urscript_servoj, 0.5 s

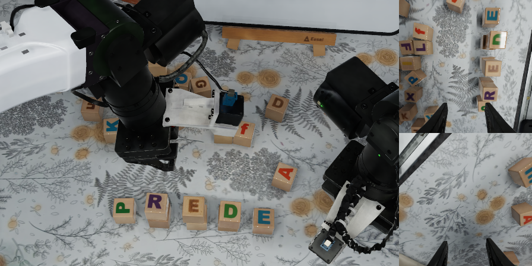R joints 39 75 52 -67 0 -105, 160 -180 86, 0 -1 -100, 60 80 0, 48. L joints -43 90 75 -65 10 45, 210 72 131, -1 -23 -97, -100 -2 1, 47. Camera -99 -1 724, 49 5 -87, 7 -100 -2
servoj([0.6758, 1.3066, 0.9071, -1.1634, 0.0083, -1.8254]) # right
rq_move(126) # right
servoj([-0.7471, 1.5720, 1.3038, -1.1427, 0.1753, 0.7917]) # left
rq_move(128) # left

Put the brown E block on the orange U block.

halt
